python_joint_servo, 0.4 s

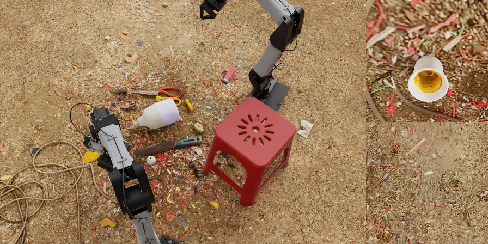R joints -12 78 98 -84 -5 -11, 276 -443 298, 45 0 -89, 0 -100 0, 92. L joints -36 107 90 -75 0 -40, 276 197 112, -3 1 -100, 7 -100 -2, 65. Camera -252 659 1452, 27 -46 -85, -86 -50 0
right.servo_j([-0.213, 1.355, 1.702, -1.463, -0.096, -0.189])
right.gripper.move(0.092)
left.servo_j([-0.629, 1.870, 1.574, -1.304, 0.006, -0.698])
left.gripper.move(0.065)

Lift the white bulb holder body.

left.servo_j([-0.629, 1.875, 1.544, -1.270, 0.004, -0.696])
left.gripper.move(0.064)
